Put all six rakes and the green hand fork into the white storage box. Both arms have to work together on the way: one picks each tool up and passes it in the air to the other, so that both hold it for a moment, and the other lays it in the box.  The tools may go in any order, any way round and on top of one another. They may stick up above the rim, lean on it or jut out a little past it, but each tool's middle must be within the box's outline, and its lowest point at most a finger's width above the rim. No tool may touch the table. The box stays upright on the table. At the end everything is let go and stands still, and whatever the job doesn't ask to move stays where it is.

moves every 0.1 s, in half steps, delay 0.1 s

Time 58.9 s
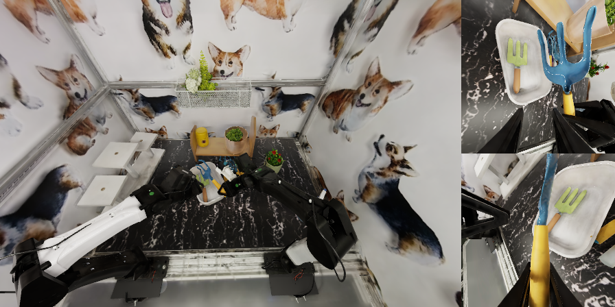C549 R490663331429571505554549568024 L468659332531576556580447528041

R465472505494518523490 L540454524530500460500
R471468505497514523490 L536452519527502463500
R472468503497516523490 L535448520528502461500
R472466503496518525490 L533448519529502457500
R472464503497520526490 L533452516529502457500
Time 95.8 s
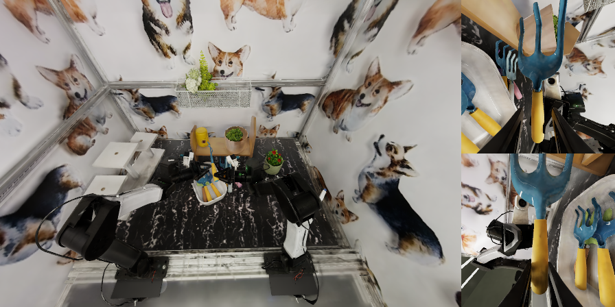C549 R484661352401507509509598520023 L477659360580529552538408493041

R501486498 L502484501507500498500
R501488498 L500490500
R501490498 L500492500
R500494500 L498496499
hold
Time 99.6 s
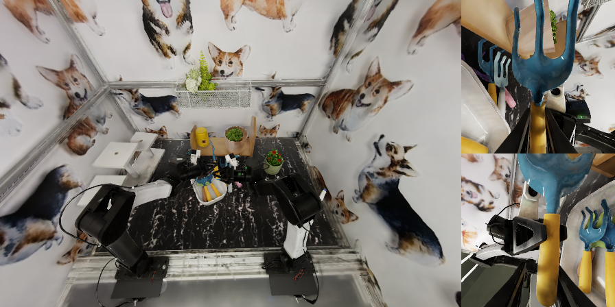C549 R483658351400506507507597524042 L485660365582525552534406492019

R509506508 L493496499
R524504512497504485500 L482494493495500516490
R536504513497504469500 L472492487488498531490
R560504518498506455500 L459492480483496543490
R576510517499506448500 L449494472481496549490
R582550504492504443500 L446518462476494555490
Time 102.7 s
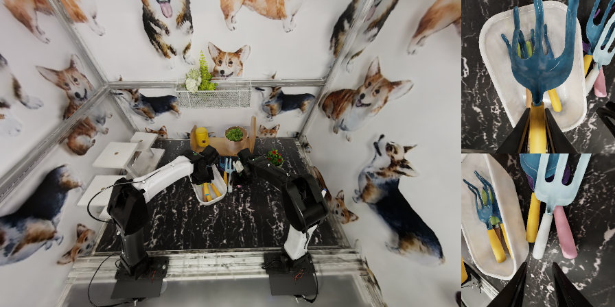C549 R507685354458590513590539520037 L469677349496598521597499525019

L490506490495500506490
L497504495
hold
hold
hold
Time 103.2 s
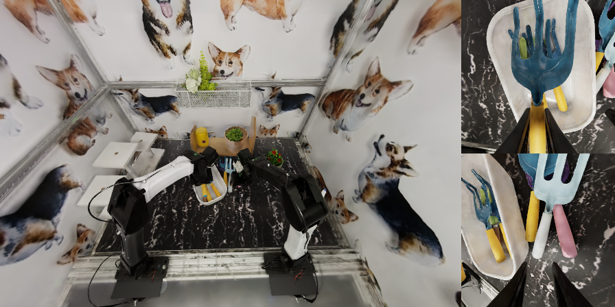C549 R507685353458590513590539520037 L467677348492598518596503526019

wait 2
R493512499502502501495 L504516498501500498490
R486526499502504501495 L505534497504498498490
R480544497503506500500 L504556495
R476556498504508501500 L501570493504496501490
R479554504503508500500 L500556500506496499490
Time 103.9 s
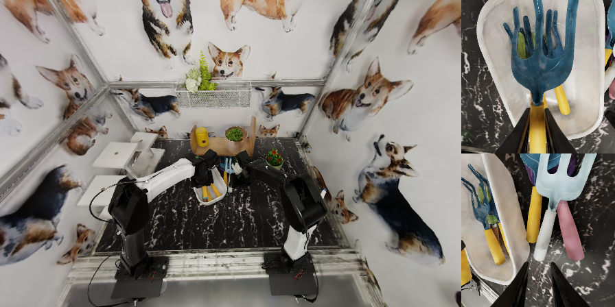C549 R504688352458590514590539519033 L468682347491598518596504526019

R485548509503506500500 L502544504506496499490
R490532512504506501500 L502530507
R494526511 L502524504
R495522506 L498520499
R496522505 L497520495
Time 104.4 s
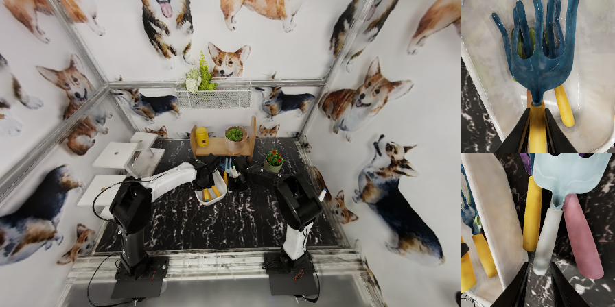C549 R502694352458589516590539517033 L468688348492597521596502527019

R497520503 L495518493497500500516
R502520501 L493518492497500500516
R507520501498500493500 L493516492497500500514
R510520500499502489500 L492516491
R517520501499502482500 L493498492
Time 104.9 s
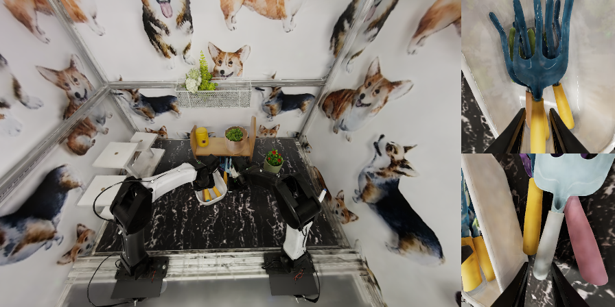C549 R501695352458589517591539517033 L468689348492597521596502527033

R519516502502500478500 L497478497
R522514505502500476500 L498450499502500494500
R522512510503502474500 L502424501504500488500
R521514512503502474500 L505408504508502478500
R522516515501502473500 L507398503511502468500
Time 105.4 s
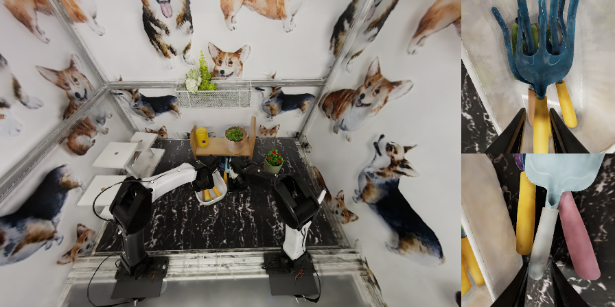C549 R503696352467593518594530517033 L468687347492598520596502527034

R521516512500502477500 L505416504511502470500
R520516511501504480500 L505428504509504469500
R518514507501506483500 L506446499507504472500
R515514507500506484500 L506454499506506474500
R514514508498506486500 L507452503507506472500
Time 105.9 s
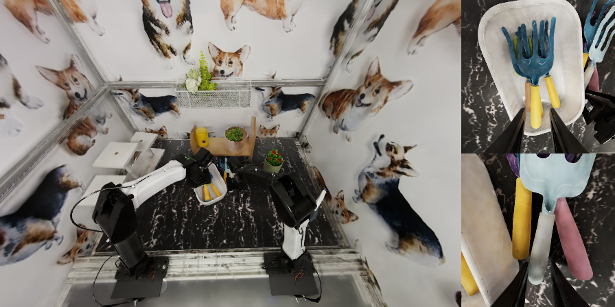C549 R503697354475595520596522517033 L468676347506597524595487527034

R512514507499504489500 L509452508508506471500
R513514506498504490500 L508454509511504470500
R510510503499502492500 L509460508510504475500
R509510505498502493500 L511468509511506470506
R506510505498502493500 L514476514513506467506
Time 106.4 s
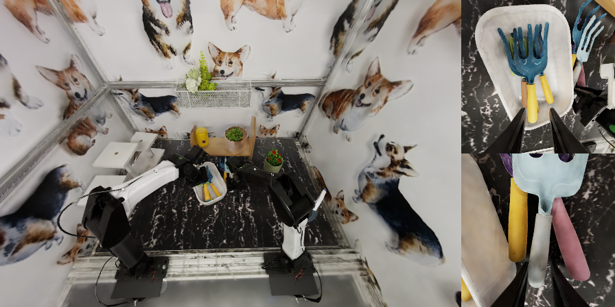C549 R504697354479595521597518516033 L469673348517595526593476527035

R506508505 L512480514512506469500
R504504501 L513472516513504474500
L516464515513506480500
L514462511513506484500
L509464508510504488500
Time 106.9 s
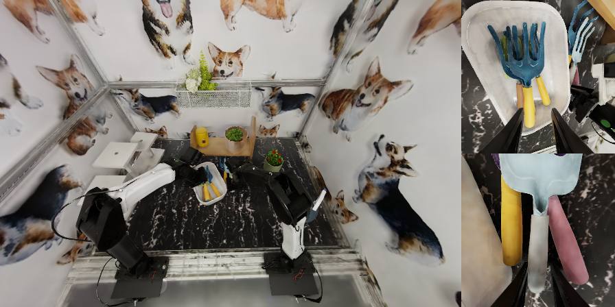C549 R505699354481596520598516515033 L469675349526593527591467526039

L506468505509504489500
L503472505509502492500
L502484504505502497500
L502496501
hold
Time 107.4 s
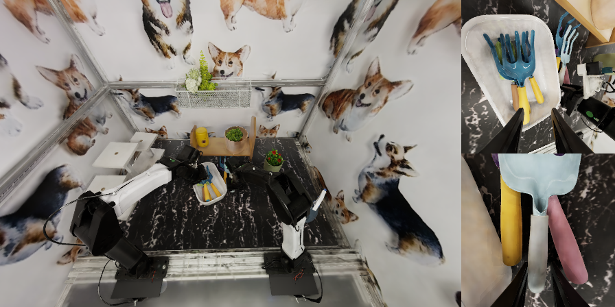C549 R505699354482596520598516515033 L470670350532590531589461523039

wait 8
R499500504
R497500507
R497502507
R499506504
R501510498498500499468
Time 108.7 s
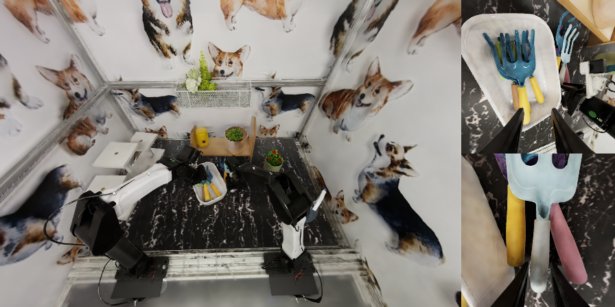C549 R504697356481596521598516515033 L470671350531590531589461523039

R503510497498500499468
R504510498498500499478
R503510497498500499478
R503510497498500499478 L502496501
R506500492 L497492497505498491500
R508492486 L489490494507496482500
R514472476 L485488490510494478500
R522452463 L480480489513492472500
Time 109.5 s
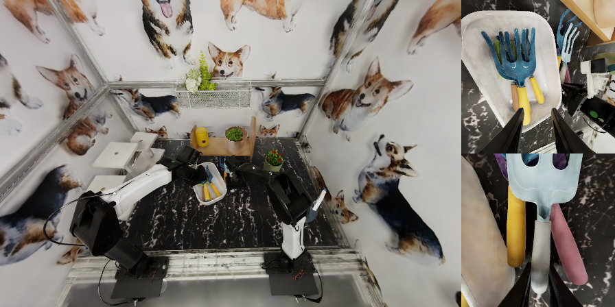C549 R504697356481596521598516515023 L469672349533589530588459523039

R526426454498498506490 L487468494515494471500
R526404452497498513490 L491466498517494470500
R520408459497498516490 L496472499514496473500
R496410466493494528490 L494476495514496473500
R478414467488490537490 L492474494515496471500
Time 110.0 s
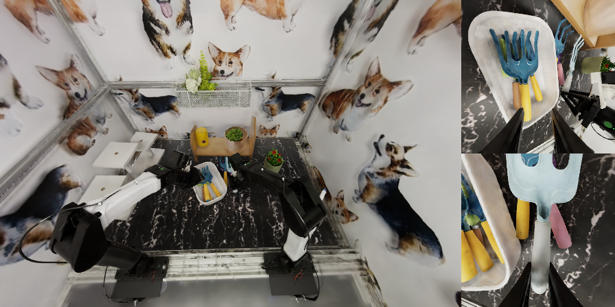C549 R508686350477595520597520514023 L466670347543583536581447524039

R474432474489490532490 L494476495513496477500
R450424476492488539490 L494472498514496476500
R432418473494488546490 L494470498516496474500
R439426477496490540490 L494478495513496477500
R430426475496490543490 L492476494513496474500
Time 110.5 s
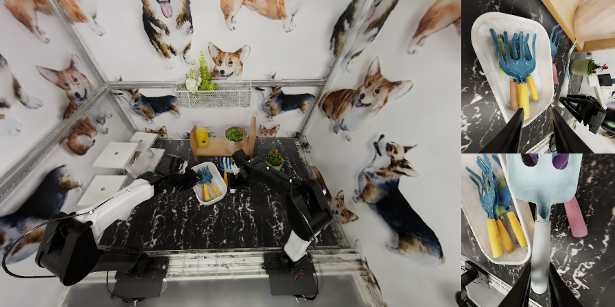C549 R503679345461592510592538514023 L464669346551576541574437524039

R417424472497490549490 L494472495514496473500
R425428476498490544490 L494474495513496477500
R418426475498490550490 L492472494514496476500
R412426473496490553490 L494470495517496473500
R425434476499492546490 L492476494513498477500
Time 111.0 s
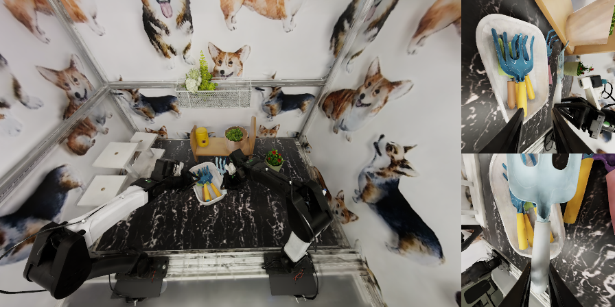C549 R492673341443582503582556512023 L462667345557568546566429524039

R420436469497490549490 L492472494514498476500
R415438465496490550490 L494468495516498474500
R429440471496492546490 L493474492516498477500
R429438471496490550490 L492472491516498474500
R435438476496490553490 L493470492516498474500
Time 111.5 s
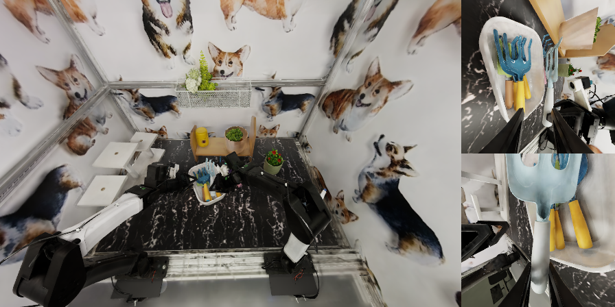C549 R479669337427568497568573510023 L460666344562559551557421523039

R445444479498490547490 L493472492516498477500
R445442479500488548490 L496470492516498477500
R448444481498488550490 L495470491516498477500
R455450482498488547490 L493470492516498477500
R460454483496488546490 L493470492516498477500
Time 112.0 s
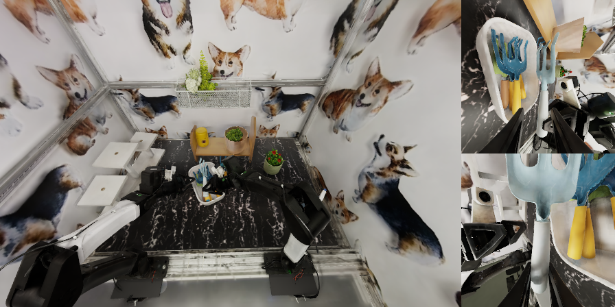C549 R472666334414550493550586506023 L458664342567550555547414521039

R464456484498486544490 L495470493518500478500
R465458482499486543490 L495472491518500478500
R473460483503486538490 L496472492515500481500
R474458482502486542490 L501472493516500480500
R474456482501486547490 L503472493518498478500
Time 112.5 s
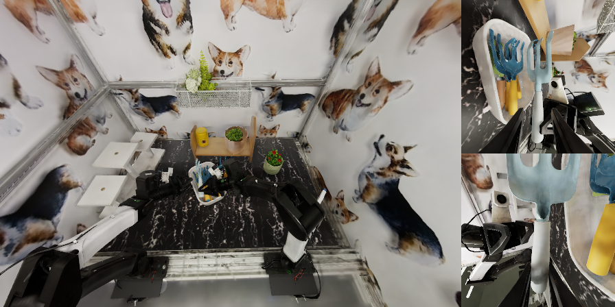C549 R467665333406533489533594501023 L457663342570542558538410519039

R478458482501486544490 L503476493516498480500
R483456483505488535490 L502476494515498484500
R488450486510488526490 L501470496514500488500
R494452485512490520490 L501474496515502491500
R497464485512490514490 L501480493511502493500
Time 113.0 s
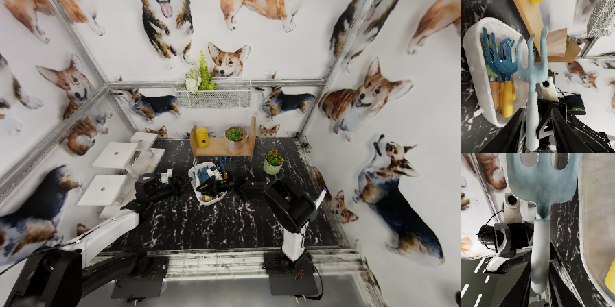C549 R464663333403518486518598497023 L457662342571535561531407517039

R497470485510492513490 L501484493509502495500
R498476486510494510490 L499488494508502496500
R500484490508496506490 L500490497507500498500
R501490496 L498496499
R501492498
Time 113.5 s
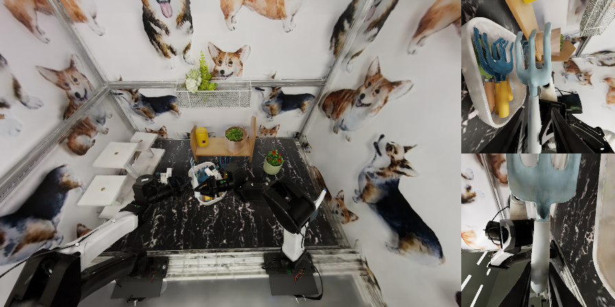C549 R464660331402513483513599501023 L457659341573530562529405512039

R502492501
R502494501
R502494501
R502494501
hold
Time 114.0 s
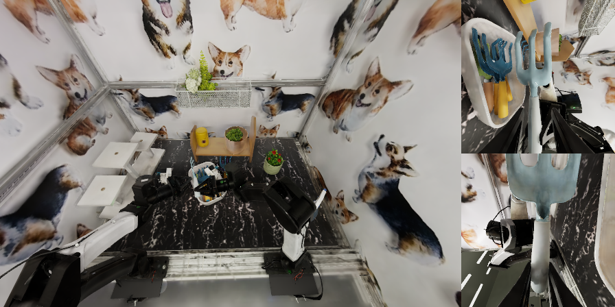C549 R464659331402512483512599502023 L457659341573529562529405511039

hold
hold
R500504503
R500504503
hold
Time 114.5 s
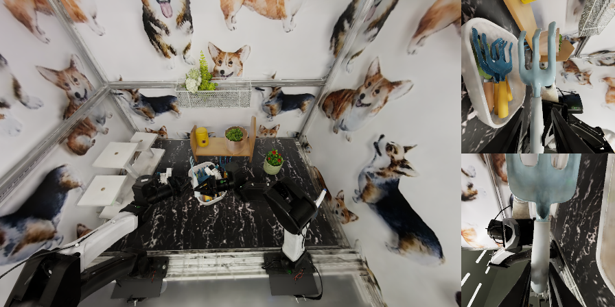C549 R464659331402512483512599503023 L457659341573529562529405511039

hold
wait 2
L508506506497502500500
L517510511
L530514517497504500500
L539512521500506500500
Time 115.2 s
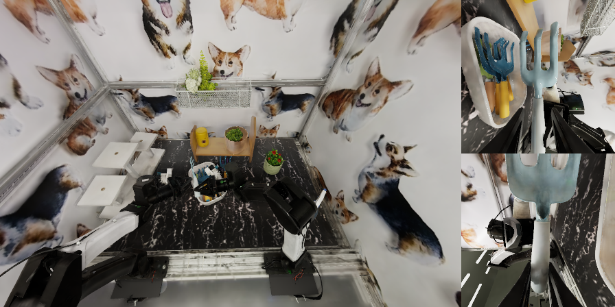C549 R464659331402512483512599502023 L458661341573531561529405513039

L542500521506504499500
L535486523508502499500
R498496499 L529484518507502498500
R498496499 L522484520507500498500
R498496499 L518482519507498498500
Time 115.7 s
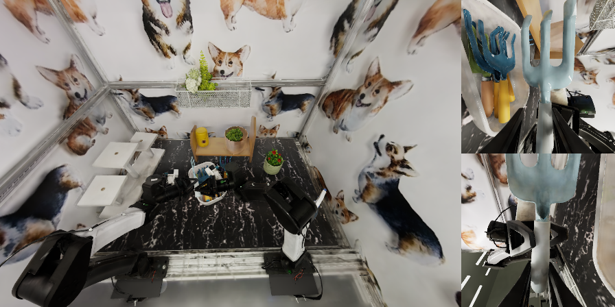C549 R464660332402513484513599501023 L463665342574533559531406514039

R498496499 L516482515507500498500
R498496499 L514482514
L512484514
L512484514504500498461
L513484513504500498461
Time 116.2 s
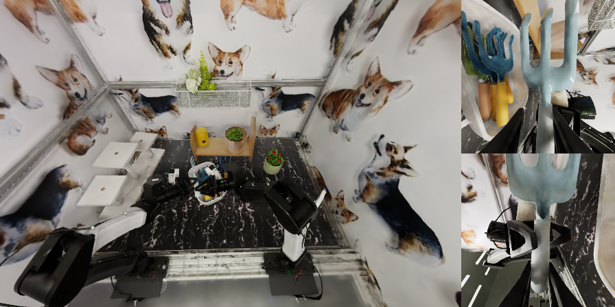C549 R464659332402513484513599502023 L464664343574531559530405512030

R498496499 L508498509497498500481
L507500508497498500481
R497498497 L505500507497498500481
R497498495 L503500505
R495498493 L502500504
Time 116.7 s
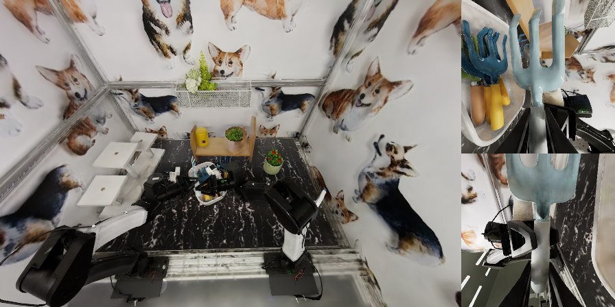C549 R465660332402513484513599501023 L465663344575530559530405510020

R495498493502498501520
R493498492502498501520
R493498492502498501517
R505508504 L498492499
R508508509495502496500 L500492497506504499490
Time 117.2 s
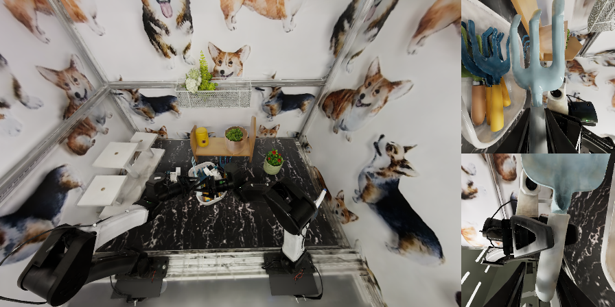C549 R463658330402511483511599504042 L465664345573532560530406514020

R508508509495502496500 L500492497506504499490
R523506513500508487500 L487490494503500515490
R536506516504512475500 L475488490502498532490
R559506529508516468500 L483492499501494544490
R573506543512520463500 L493500512500492551490
R563516540507516469500 L498522512496492543490
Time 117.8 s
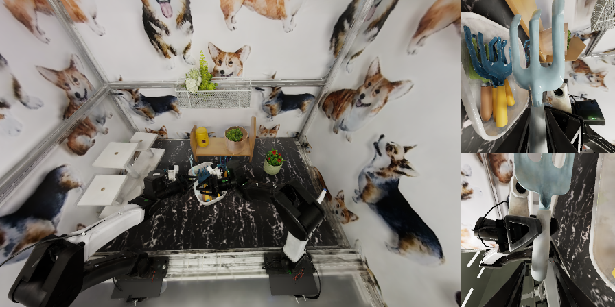C549 R468657332403519487519598508042 L464661345568540562541410513020

R561536542502514468500 L505542509492492542490
R562548544501512467500 L506550512490490541490
R569546555501514467500 L515542517492490542490
R553536543500510474500 L507524516498492532490
R550546543500510474500 L505520517501490531490
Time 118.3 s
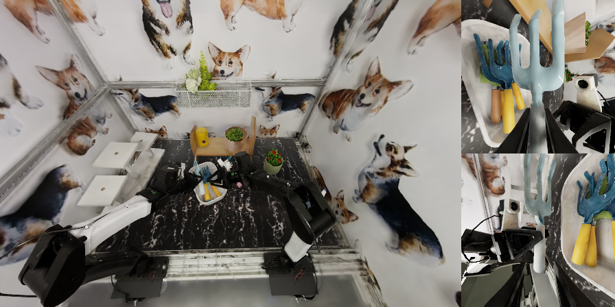C549 R479658343406533498533594513042 L468666347555557561561423518020

R550558543498510470500 L503524518499490533490
R557564556499512469500 L514528521497490539490
R549556544497510475500 L510520516499492530490
R549560544497512472500 L505524517499490533490
R548564546498512470500 L505528517498488537490
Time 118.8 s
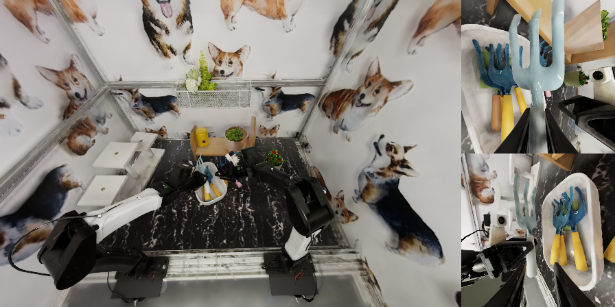C549 R488663353410544506544588515042 L472669350542566562573435520020

R546564548498512470500 L509528520497488539490
R551568551501516467494 L512530517496488546490
R551570548500518464494 L500532516497486549490
R539560534499514469500 L491528511496488543490
R533558529501514467500 L485530506495488545490
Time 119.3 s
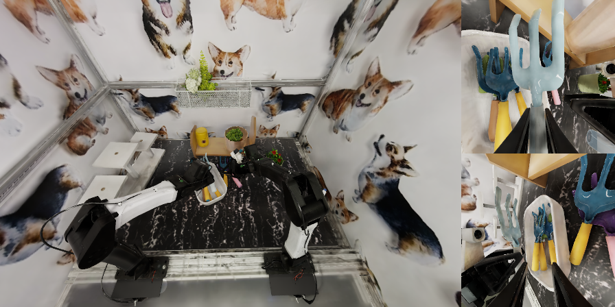C549 R494670362418556514558580516037 L478673354524574563584452524020

R532558523501516467500 L479528504494488546490
R531556522499516469500 L483526502495488545490
R529554518499516469500 L481526498495488545490
R524552514500516472500 L475526496496488543490
R518548509500514472500 L473524496495488542490
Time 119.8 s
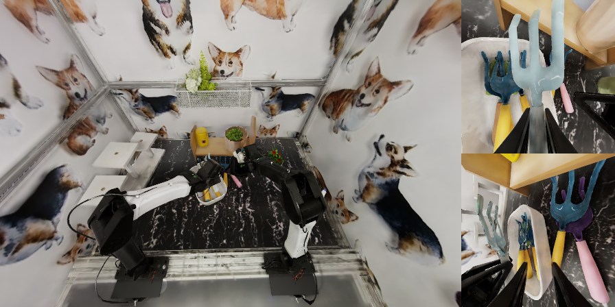C549 R499676367429566524570570516037 L479676356505578562592472528020

R515544504499512476500 L473520496496488537490
R513546503498514473500 L473514496497490529490
R516548503500516472500 L472510493499492520490
R516550500501516470500 L475510493499494514490
R515544497499514476500 L478508495498494512490
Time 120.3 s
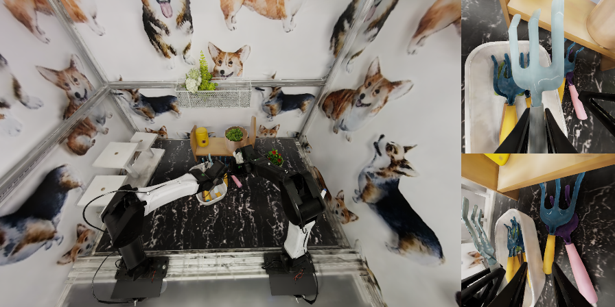C549 R499679369439573531579559515037 L478678356493579561594485531020

R517540495494512482500 L481508495500494510490
R518536494492510488500 L484508495498496509490
R516532493489508491500 L490506497498498506490
R513532490491508492500 L494506498
R513532490489508494500 L498506499
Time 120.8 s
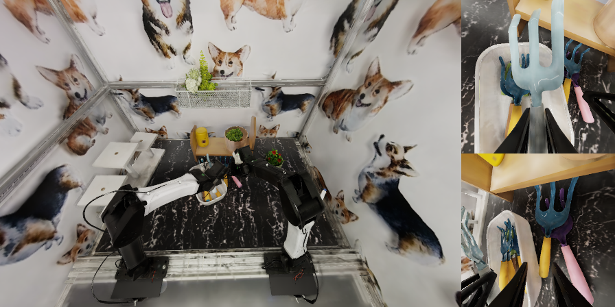C549 R500681370445576535583554515037 L476679355488579560594489533020

R512530489489506494500
R508524491491504495500
R505516491493502497500
R503508493
R499504494
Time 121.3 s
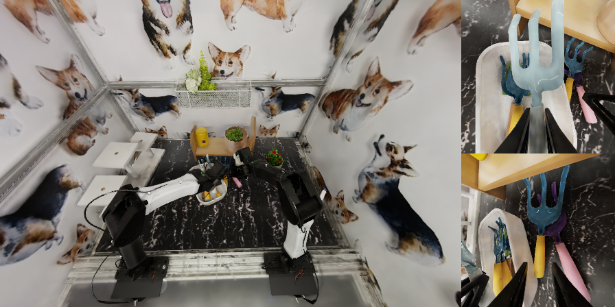C549 R501684369448578534585552510037 L476679355487579560594490533020

R500502497
hold
hold
hold
hold
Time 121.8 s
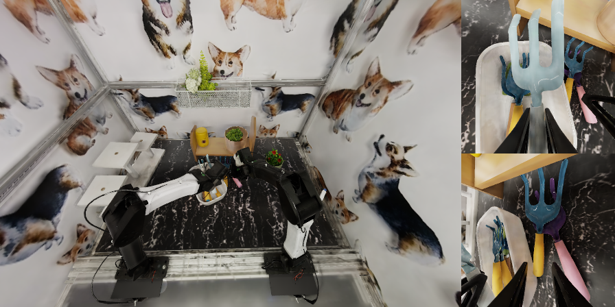C549 R502685369449579533585551509037 L476679355487579560594490533020

hold
R489508507 L507510501504498498490
R479520514 L514520501508498499490
R469532519502502501500 L517540501511496499490
R463530530505502504500 L511560499512496502490
R467514535509504505500 L500562497509496502490
R470502540512504507500 L494548501506496502490
